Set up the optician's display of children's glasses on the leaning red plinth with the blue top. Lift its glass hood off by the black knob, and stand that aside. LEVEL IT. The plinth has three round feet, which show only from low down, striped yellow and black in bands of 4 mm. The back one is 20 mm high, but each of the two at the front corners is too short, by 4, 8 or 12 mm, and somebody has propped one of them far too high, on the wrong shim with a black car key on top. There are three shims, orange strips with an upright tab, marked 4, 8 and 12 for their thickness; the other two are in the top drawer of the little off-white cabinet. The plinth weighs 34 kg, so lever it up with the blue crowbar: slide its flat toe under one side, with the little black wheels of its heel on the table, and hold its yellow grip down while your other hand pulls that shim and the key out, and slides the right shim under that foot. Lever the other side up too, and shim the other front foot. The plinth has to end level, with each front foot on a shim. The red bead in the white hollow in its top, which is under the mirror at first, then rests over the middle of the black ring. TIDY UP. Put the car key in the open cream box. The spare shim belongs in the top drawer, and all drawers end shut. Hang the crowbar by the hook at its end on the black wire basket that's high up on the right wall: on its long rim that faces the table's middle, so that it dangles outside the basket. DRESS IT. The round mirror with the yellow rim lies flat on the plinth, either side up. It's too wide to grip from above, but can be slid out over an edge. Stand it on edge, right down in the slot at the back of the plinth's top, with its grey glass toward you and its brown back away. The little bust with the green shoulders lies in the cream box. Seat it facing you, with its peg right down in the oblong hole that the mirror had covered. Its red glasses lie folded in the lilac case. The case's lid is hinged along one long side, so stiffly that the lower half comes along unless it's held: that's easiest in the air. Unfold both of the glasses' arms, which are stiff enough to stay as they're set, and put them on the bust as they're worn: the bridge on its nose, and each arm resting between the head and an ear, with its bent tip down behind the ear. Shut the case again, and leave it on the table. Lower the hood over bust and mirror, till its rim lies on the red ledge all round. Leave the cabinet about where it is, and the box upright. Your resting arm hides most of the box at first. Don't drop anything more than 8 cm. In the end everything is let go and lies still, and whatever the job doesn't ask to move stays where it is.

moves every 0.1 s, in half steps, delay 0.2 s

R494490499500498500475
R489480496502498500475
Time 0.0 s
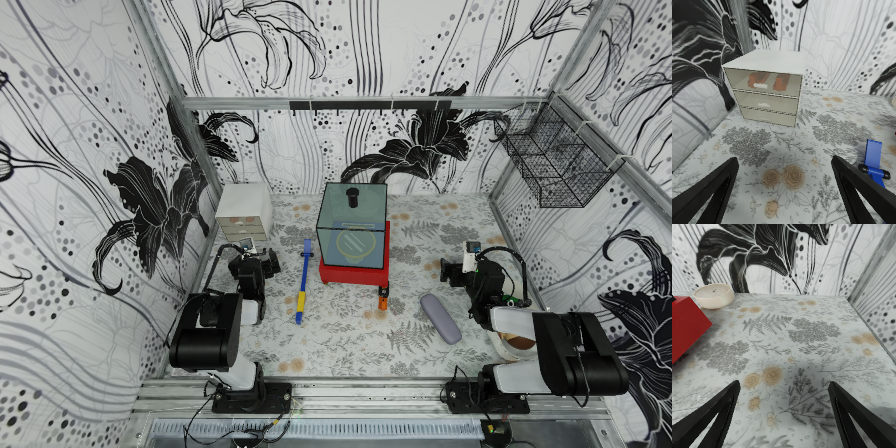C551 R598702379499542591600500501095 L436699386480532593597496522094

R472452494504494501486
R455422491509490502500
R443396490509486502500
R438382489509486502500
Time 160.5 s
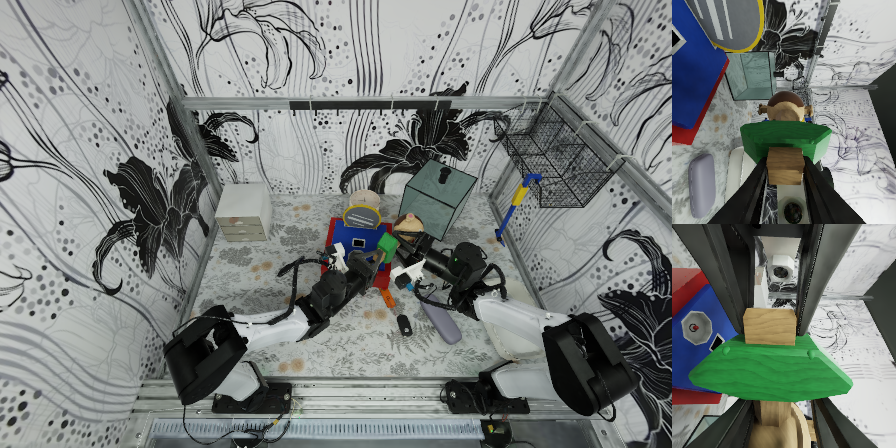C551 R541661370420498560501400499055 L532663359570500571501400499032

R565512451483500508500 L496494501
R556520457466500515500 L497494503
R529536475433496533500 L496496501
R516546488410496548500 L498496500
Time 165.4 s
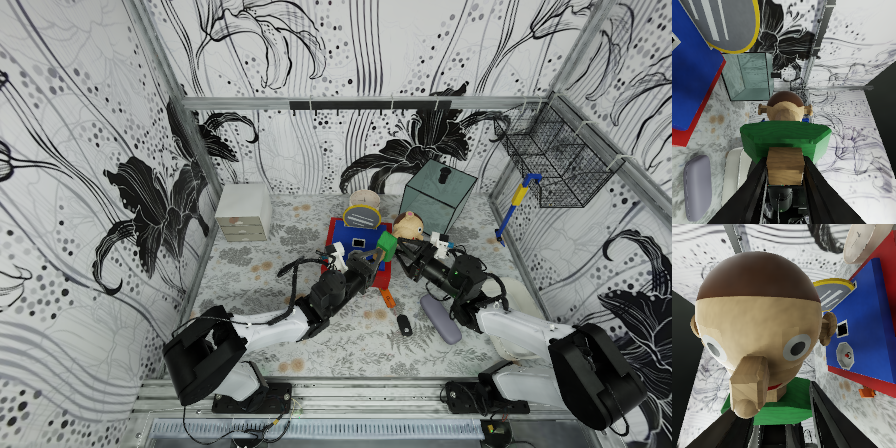C551 R543665368427502569501600498055 L532661359570498572499400498032

R490474510507500505500 L503502495
R493476508507500505500 L505502495
R493476508507500505500 L505502495
R493476508507500503500 L505500495
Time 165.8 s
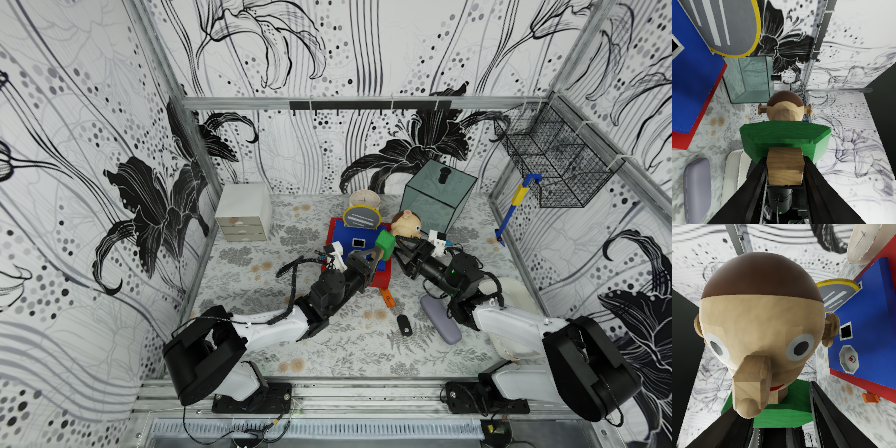C551 R542665369428500569500600500055 L531661360568498573499400499032

R493478508505498503500 L503500495
R495480507505498503463
R498488502502500502463 L497500503
R500496500502500502480 L495500505
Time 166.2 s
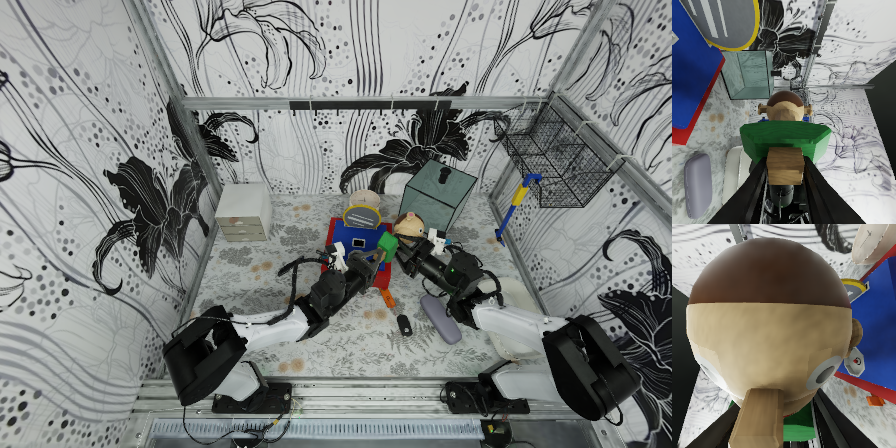C551 R541663370428498569499600501048 L532661359571498571499400499032

R500500500500500500486 L495500505
R500498498500498500486 L497500505
R500498498500498500486 L497500503
L497500503
L497500503
L497500503
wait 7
L498500502500498500525
L498500502500500500525
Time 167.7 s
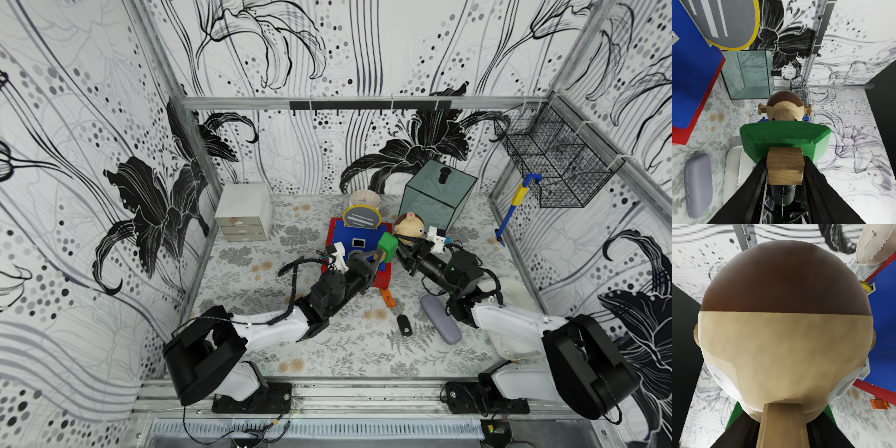C551 R541662370428498569499600502034 L532661359571498571499400499032

L500502500500500500519
R502494502 L504516499497502505500
R502494502 L505516497497502505500
R502494500 L504516499497502505500
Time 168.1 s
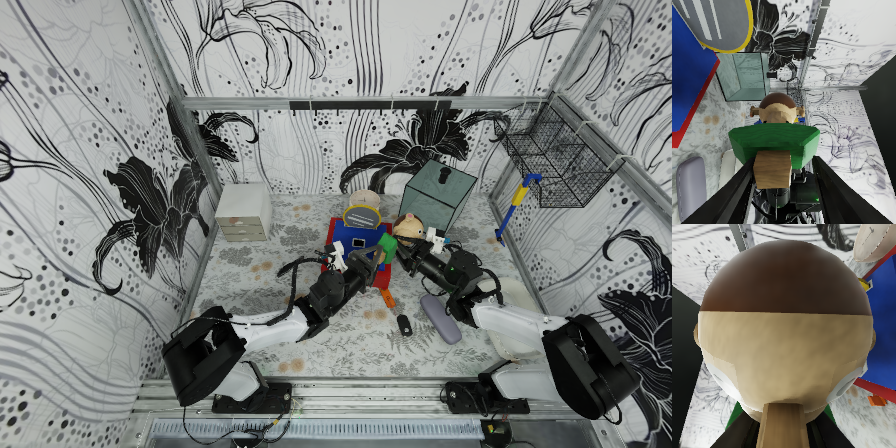C551 R541663370427499568499600501034 L532659359570495572497400497054

R500494500 L494516489497502505500
R502494500 L481516478497502505500
R502494502 L455518454497502507500
R502494502 L438520440500504508500
R502494500 L432534468514512526485
R502494500 L435554504528520545485
R499496504505504497490 L447578540538526561491
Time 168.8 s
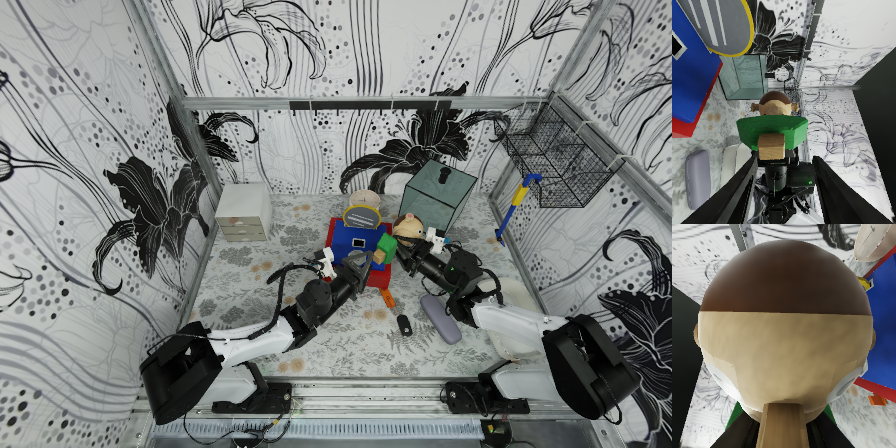C551 R541663370427499568499600501034 L524657353570492571495400494052

R495496507506506491490 L461584545543536568500
R489496517511516475490 L475576538546548570500
R481498525514522462490 L480568533550552569500
R475498534519530447490 L482552530555556566500
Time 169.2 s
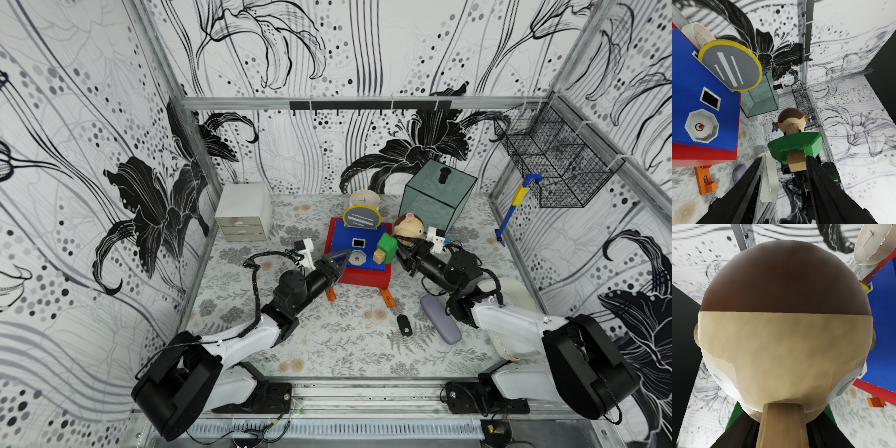C551 R541663370428499569501600502034 L510666362572499569519404478042

R478504541521538436490 L480544533557558564500
R481518547521544428490 L475548536557556564500
R485530552518548422490 L471556535553554564500
R487540554517550419490 L469566535550552563500
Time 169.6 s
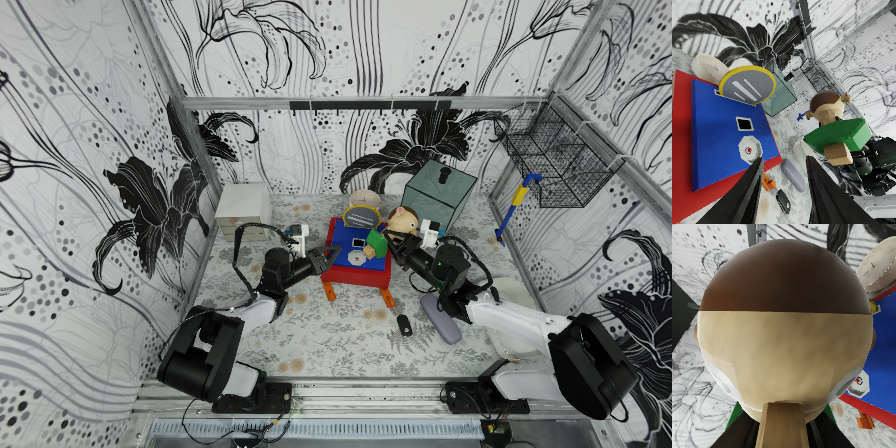C551 R535659373436505576523596513034 L503673373582508557542424451042

R491538553517552417490 L462574535546550564500
R494528550519552416490 L459580537544548562500
R496522548519550418490 L455582536542546561500
R497518546521550418490 L459580527536544556500
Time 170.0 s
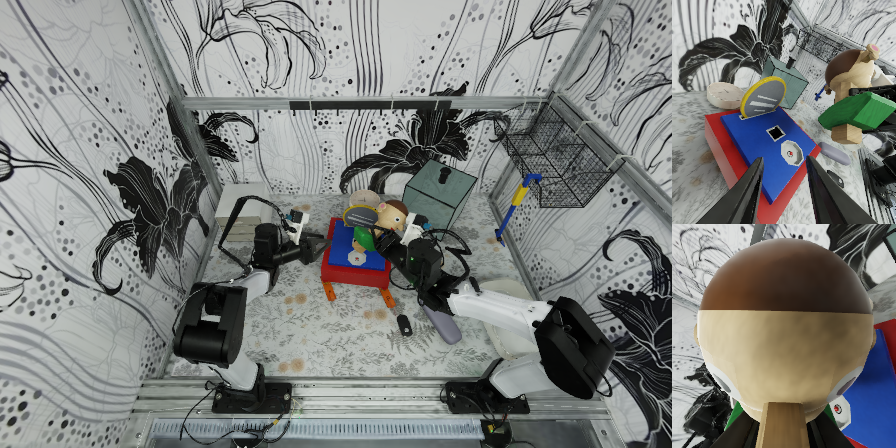C551 R529662379452514587553583516034 L496677382586518547550453427042

R497518544521550418490 L461578519529540551500
R494518540521550418490 L474568502518534537500
R494512538522550420490 L484556491508528527500
R494504538522550422490 L494546481499520513500
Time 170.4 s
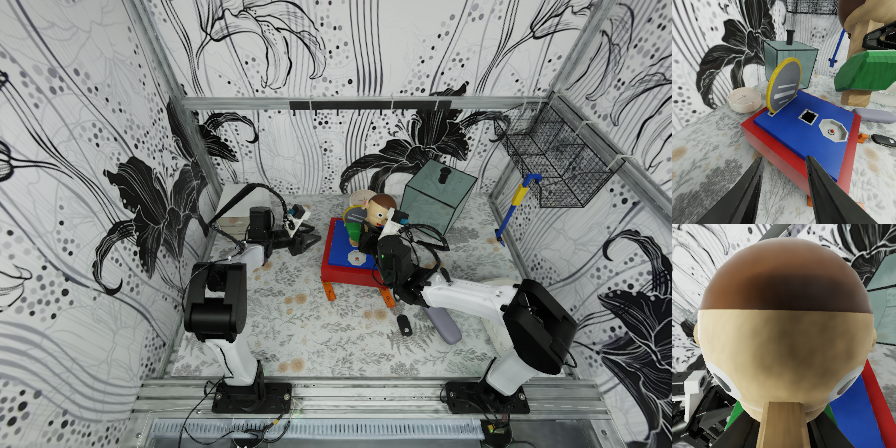C551 R525664386476516596582556511034 L488684393585534541546490412042

R491496537524548423490 L500534480491514506500
R498516527520540440490 L500528480488508501500
R501540516515532454490 L501524484485506497500
R507556505506522472490 L501522485485504495500
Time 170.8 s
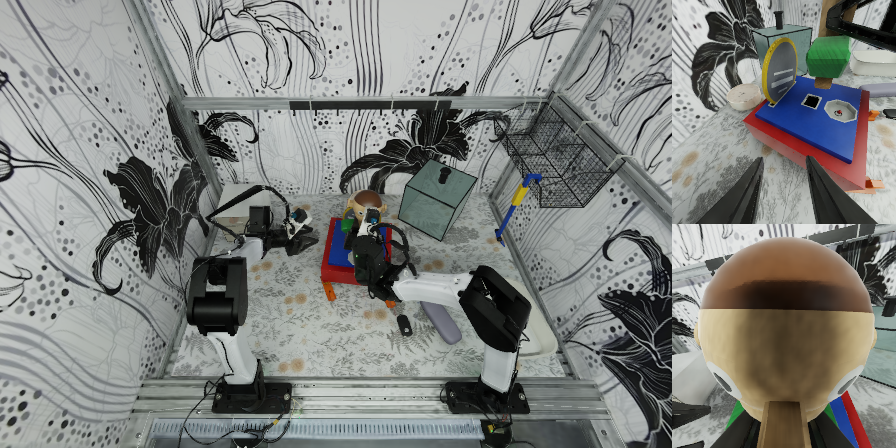C551 R520667393503507600599516496034 L486688394583541537538505408042

R506556501503514485490 L501522485485504495500
R503534497503508493490 L501518487485504495500
R503522495 L502510489489504496500
R501522494 L502502491493502497500
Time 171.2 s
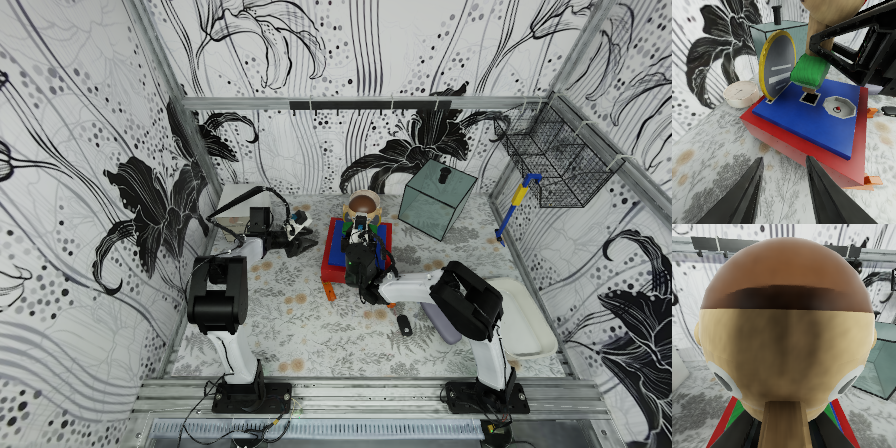C551 R521673395513500599599502487034 L486690393584542535538502407042

R499528494495502495490 L503498495
R499534494494500493490 L502496498
R497534497492500491490
R497534497492500491490
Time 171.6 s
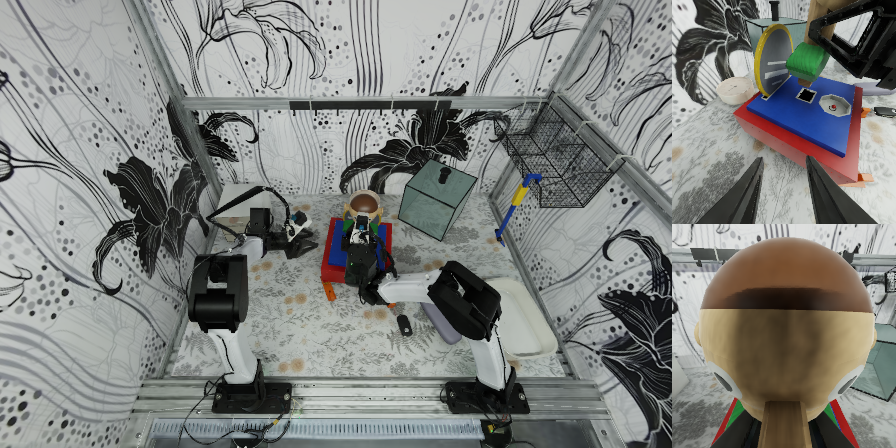C551 R521672395514498599599504486034 L486692392584543532537498407042

R498526498494500493490
R500516498495500495490
R502510500
hold
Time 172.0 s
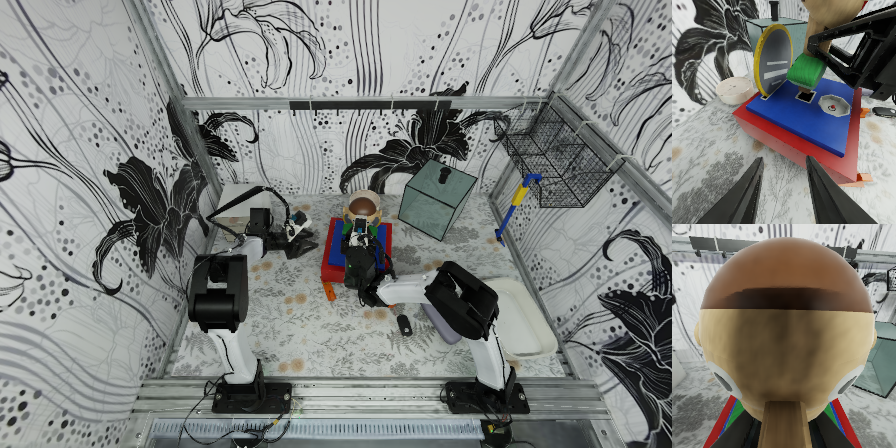C551 R521675394514499599599502486034 L486692392585543532536498407042

hold
hold
R502496500
R502496500
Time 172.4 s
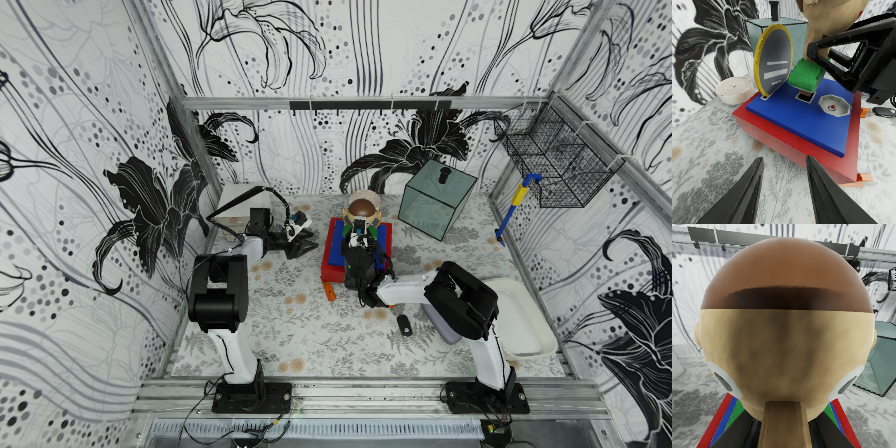C551 R521676394514501599599499486034 L486692392585543532536498407042

R500494500
R500494500
R500494500
R500494500
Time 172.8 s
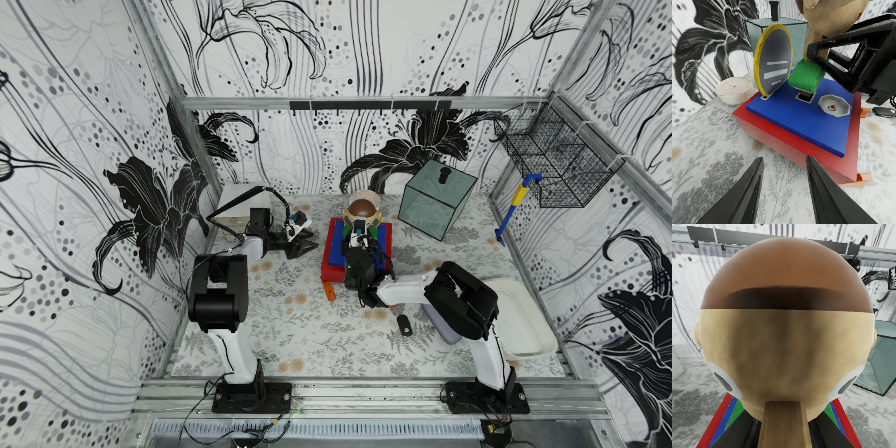C551 R521677394514501599599499486034 L486691392585543532536498407042

R500494500
R498492500
R494492501501500504490
R496492501
R496490501
R494490501
R494488501
R494494501
R494502501
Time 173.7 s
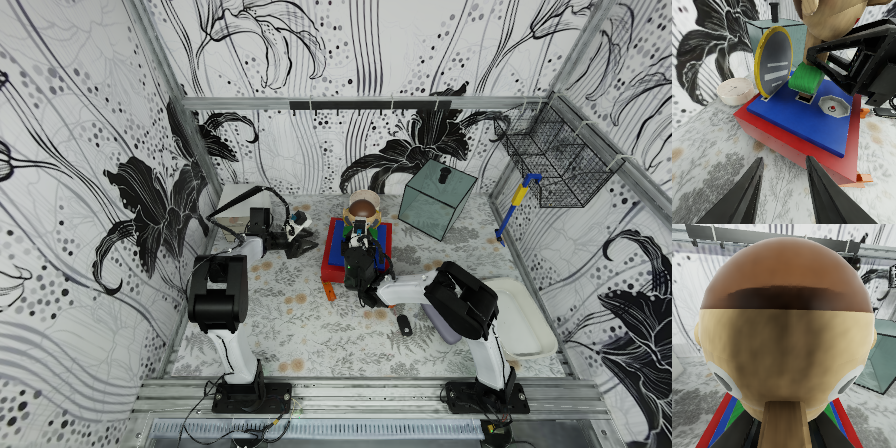C551 R521677394514502599599500486034 L486691392585542532536498407042

R496508501
R496516501
R496524501
R496530501
R496532501
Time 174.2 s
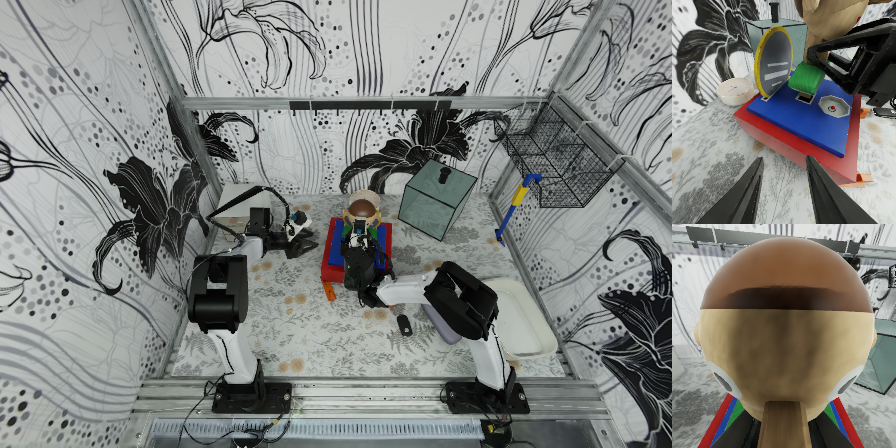C551 R520677394514501599599501486034 L486691392585542532536498407042

R498530500
R500530500
R500532500
R500532500
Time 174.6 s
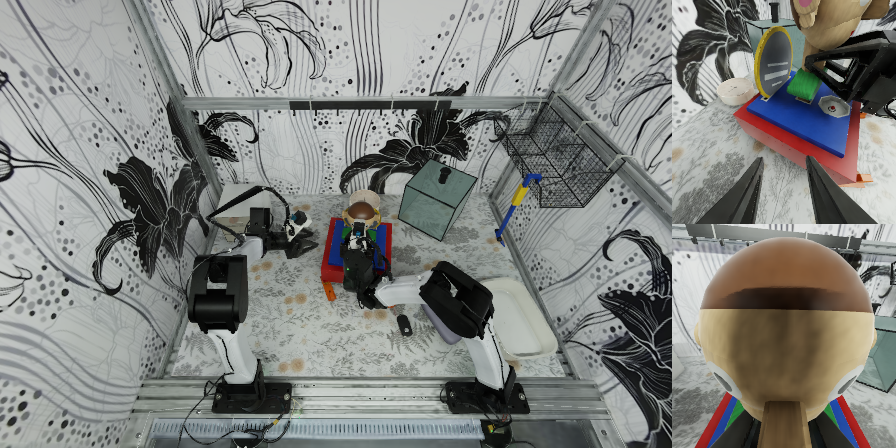C551 R520680394514501599599501486034 L486691392585542532536498407042

R498532500
R498530500
R498530500
R498530500497496497490
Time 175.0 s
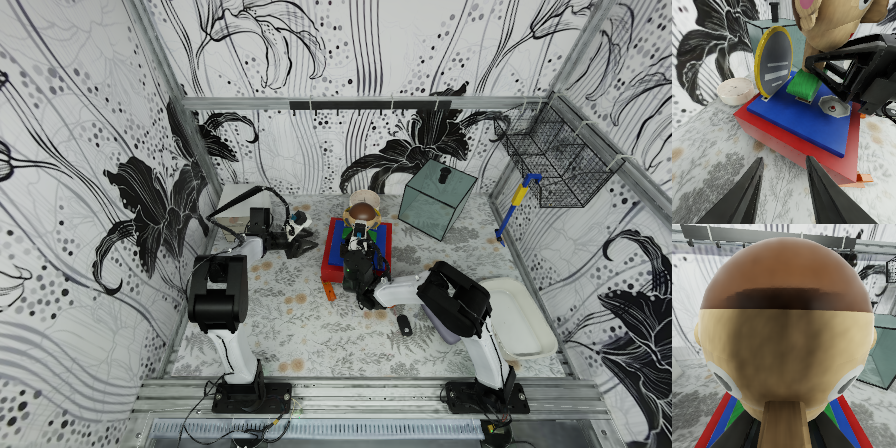C551 R521680394516500599599503484034 L486691392585543532536498407042

R496530501497496495490
R496528501497496495490
R496528501496496493490
R495528503494496493490
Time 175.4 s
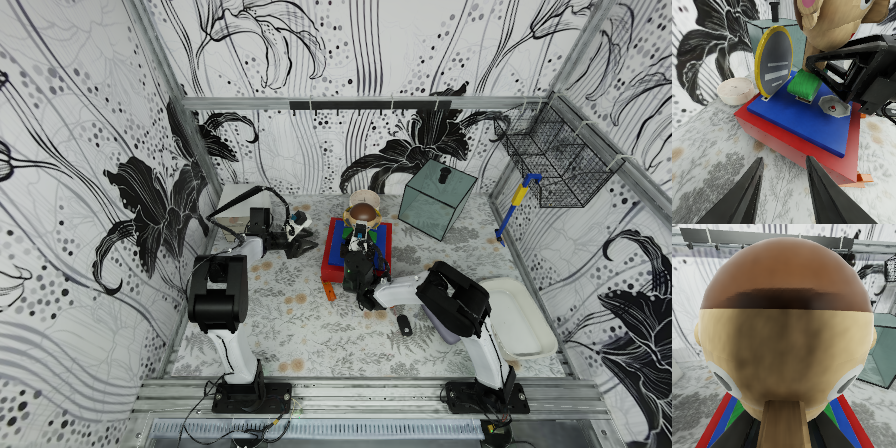C551 R521680394517499599599505484034 L486691392584543532537498407042

R495526503494496491490
R495526503492496491490
R492526502492496491490
R492526502492496491490
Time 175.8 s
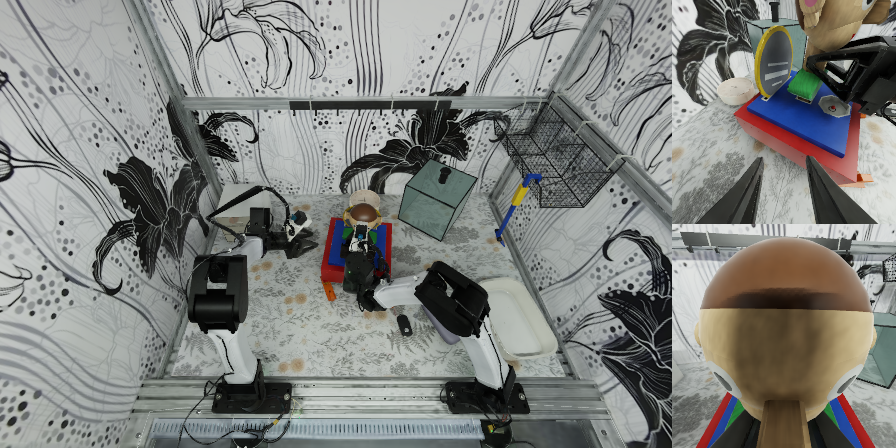C551 R521680394517498599598506483034 L486691392584543532537498407042

R495526503492496491490
R495526503492496491490
R494526501492496491490
R492526502492496491490
R492526502494496491490
R492514502494496491490
R492502502492496491490
R494490501492496491490
R494478501492496491490
R496458501497498495490
R503428497
R505414497505504505490
R505404497508504507490
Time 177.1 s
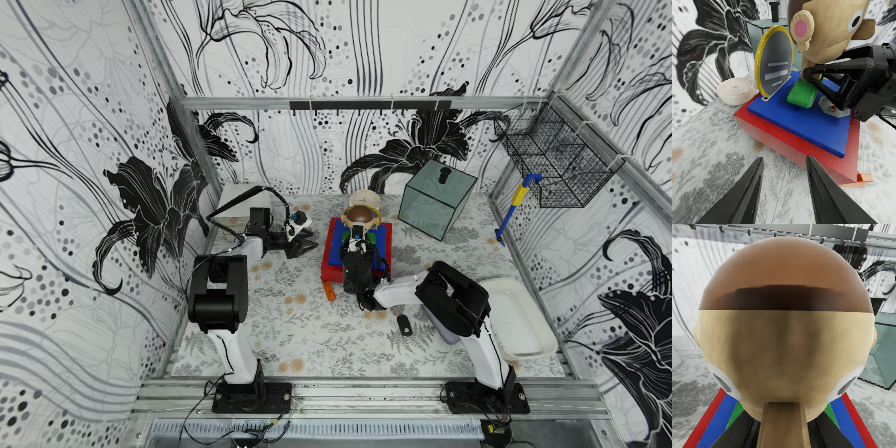C551 R520684395514503599599498487034 L486691392584543532537498407042

R507410494508504509490
R509418494511506512490
R509424492513506514490
R509430492513506514490
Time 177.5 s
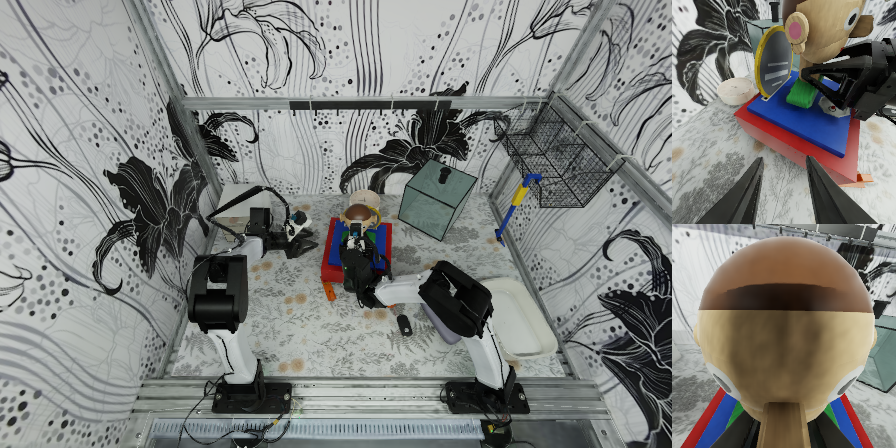C551 R519684395512506599599494488034 L486691392584543532537498407042

R509430492513506514490
R509430492513506514490
R510430492513506514490
R510430492513506514490
R509430492513506514490
R509432492513506514490
R509434492513506514490
R507446494511506512490
R502484502505504505490
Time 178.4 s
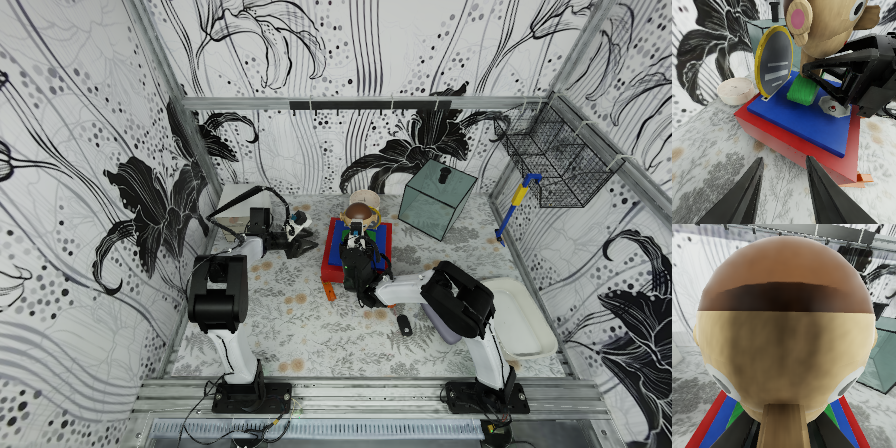C551 R519679395512504599599497488034 L486691392584543532537498407042

R500520508
R498534509494500493490
R496534509494498493490
R493532508495498495490
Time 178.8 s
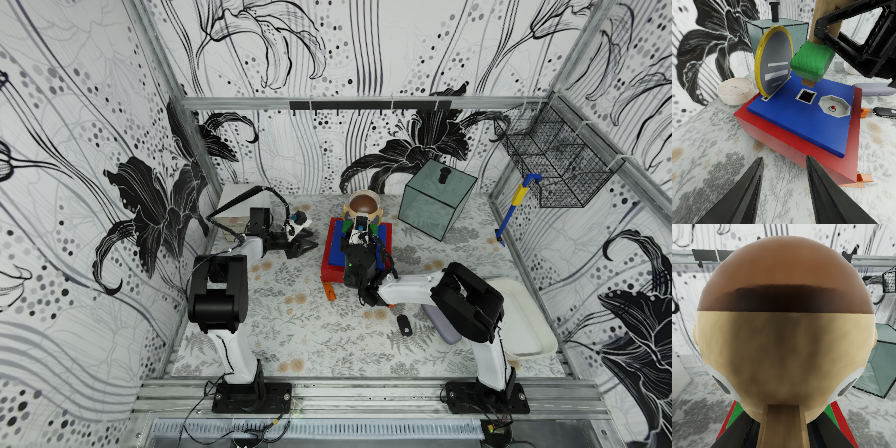C551 R521671393515499599599504485034 L486691392584543532537498407042

R493524506495498495490
R497512503
hold
hold
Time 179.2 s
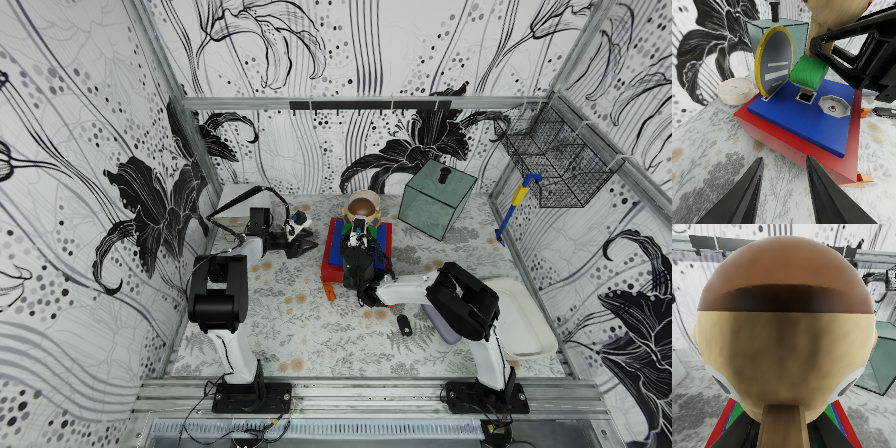C551 R520675394515500599599501485034 L486691392584543532537498407042

hold
hold
R500496502
R500496502
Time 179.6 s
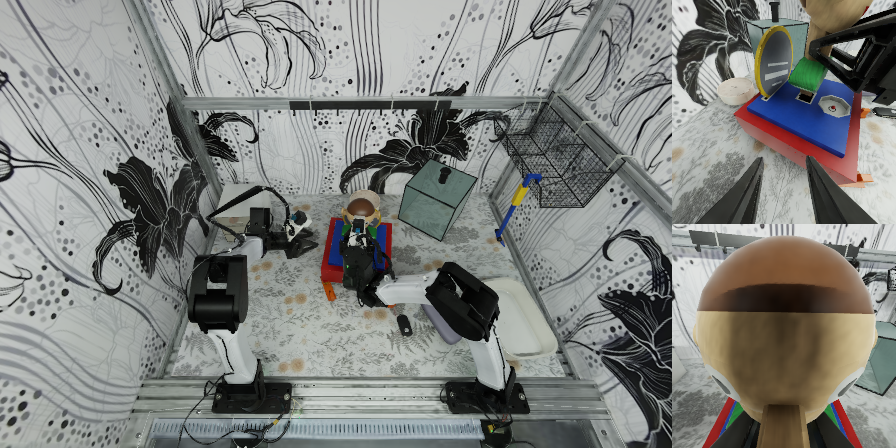C551 R520675394514501599599500486034 L486691392584543532537498407042

R502496502
R502496502
hold
hold
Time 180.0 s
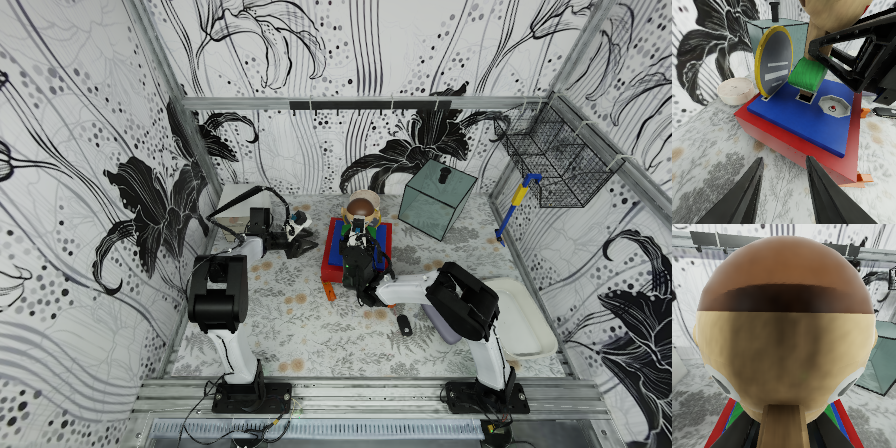C551 R519675394514501599599500486034 L486691392584543532537498407042

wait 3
R502504500
R502510502498500500490
R502510502
R502510500
R502510500
R500508498
R500514498
R500522498
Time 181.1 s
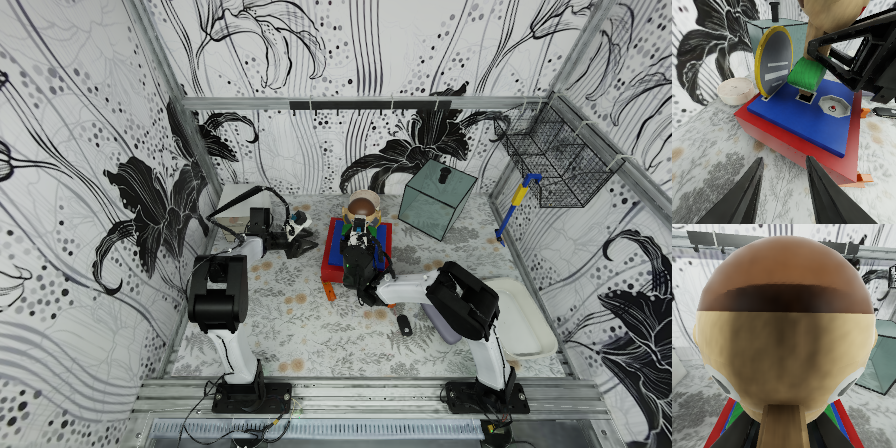C551 R520675394514501599599502486034 L486691392584543532537498407042

R500528498
R500536498
R500542498
R502546498
R502544498
R503542497
R503542497
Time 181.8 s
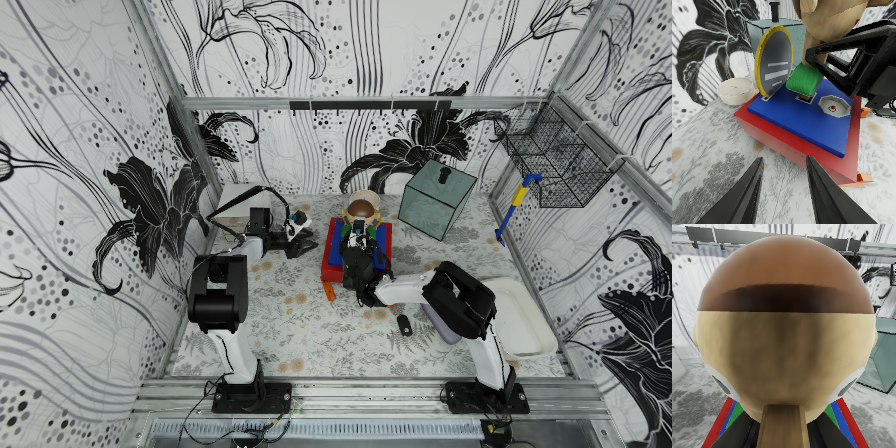C551 R520677395514501599599502486034 L486691392584543532537498407042

R503544497
R503546495
R501544496497498495490
R501544496494498493490
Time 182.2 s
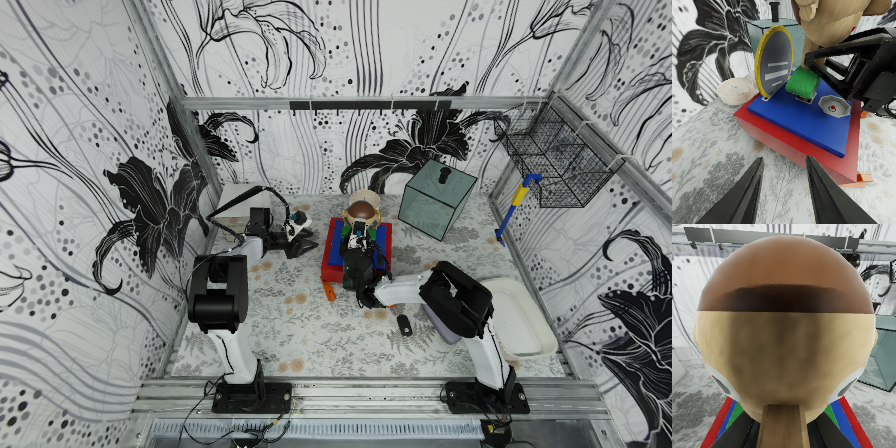C551 R520679395515500599599504485034 L486691392584543532537498407042

R499544496494498493490
R499544496494498491490
R499544496494498491490
R499544496494496491490
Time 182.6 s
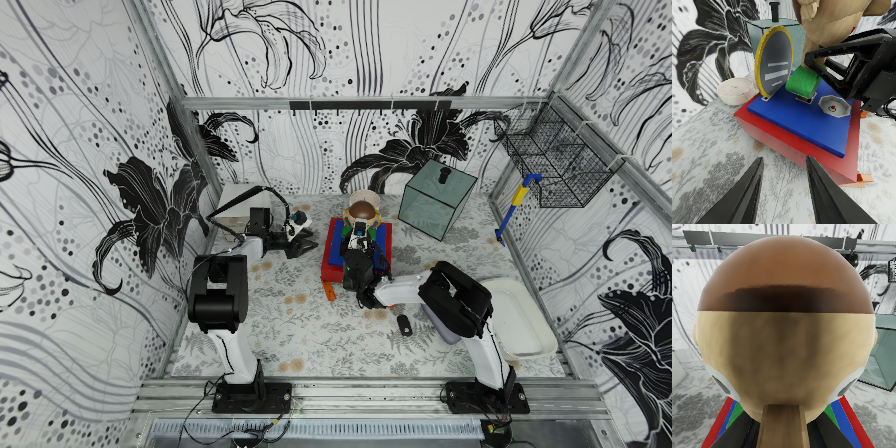C551 R520679395515500599599505485034 L486691392584543532537498407042

R498544498492496490490
R496542499491496488490
R496542499489496486490
R496542499489496486490
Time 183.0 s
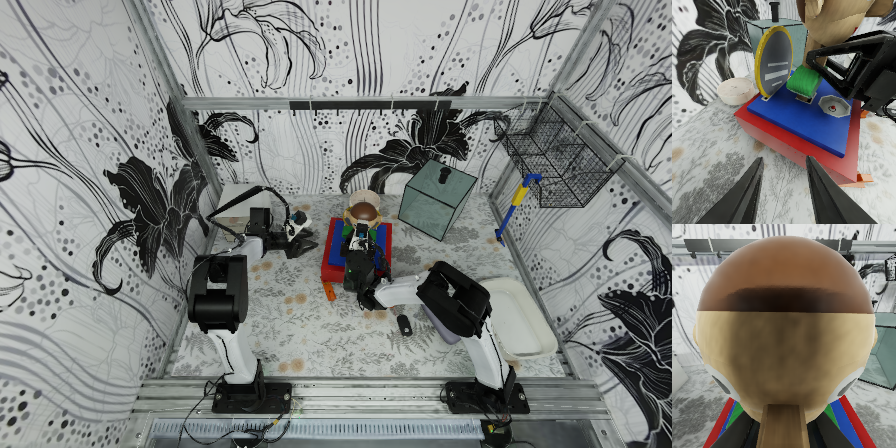C551 R521679394515498599599508485034 L486691392584543532537498407042

R496542501489496486490
R496542501489498486490
R496542501489498486490
R496540501489498486490
R496542501489498486490
R496542501489498486490
R496540501489498486490
R500500500500500500490
hold
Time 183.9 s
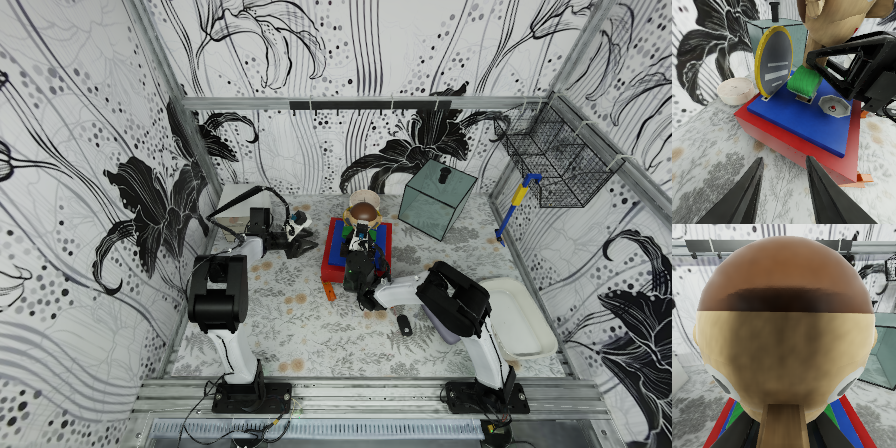C551 R521679394515497599599508485034 L486691392584543532537498407042

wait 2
R498488498497500495490
R495476497494498491490
R495462497489498486490
R493450495488498482490
R493452495492498490490
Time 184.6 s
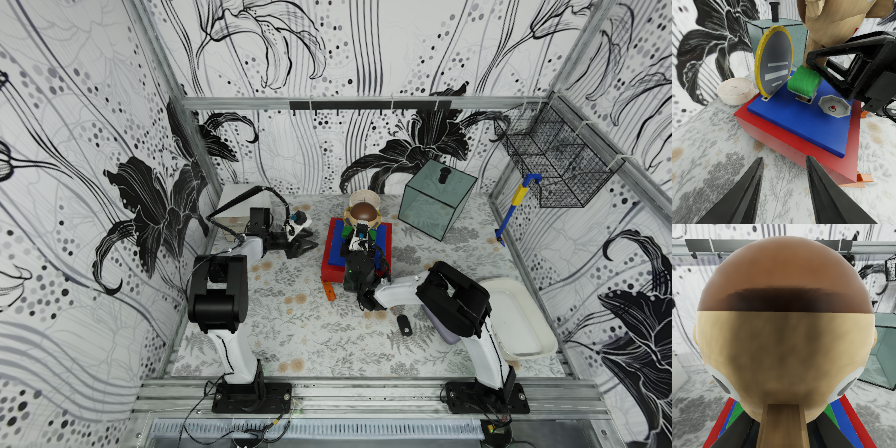C551 R521679394515498599599506485034 L486691392584543532537498407042

R499436496
R505436495508504509490
R507442492508504509490
R507442492510504510490
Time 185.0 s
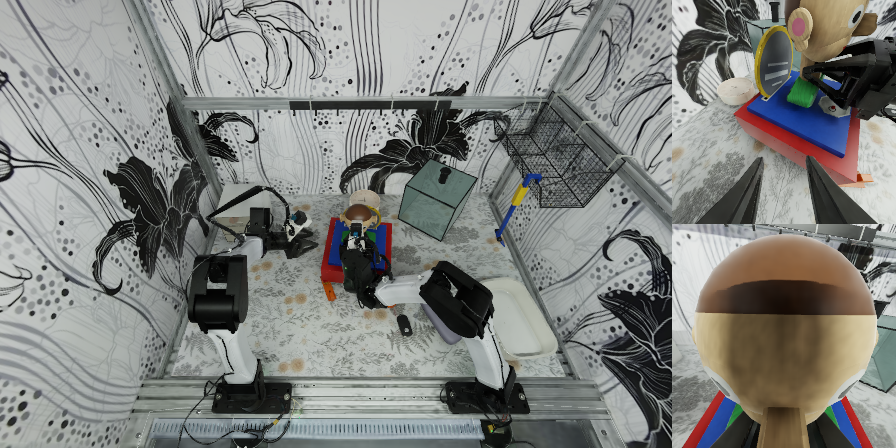C551 R519683395512506599599495488034 L486691392584543532537498407042

R507442492510504510490
R507442492510504510490
R507442492510504510490
R507442492510504510490
R507442492508504510490
R507444492508504510490
R507446492508504509490
R505454495508506509490
R502482500505504505490
R497508505
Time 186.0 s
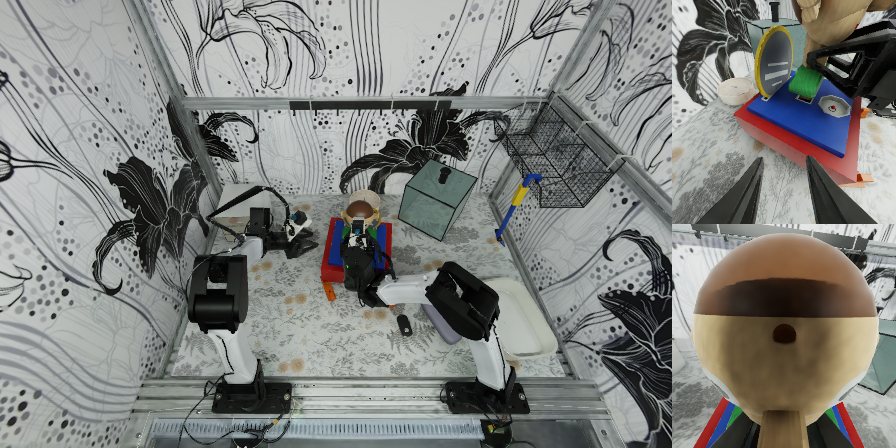C551 R520676394513503599599498487034 L486691392584543532537498407042

R495516507
R493516506
R493518506
R493516506
